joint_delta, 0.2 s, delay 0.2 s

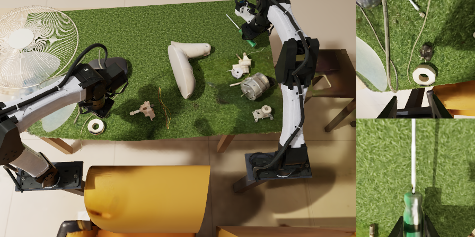R joints 4 143 127 -62 -8 -29, 532 -343 40, 21 16 -97, 55 -84 -2, 23. L joints -48 94 72 -73 -14 -19, 210 230 118, 13 23 -96, -48 -84 -27, 41. Camera -168 -25 1036, 34 -2 -94, -5 -100 1

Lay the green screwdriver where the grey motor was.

R491492439542514493477 L500500500500500500499
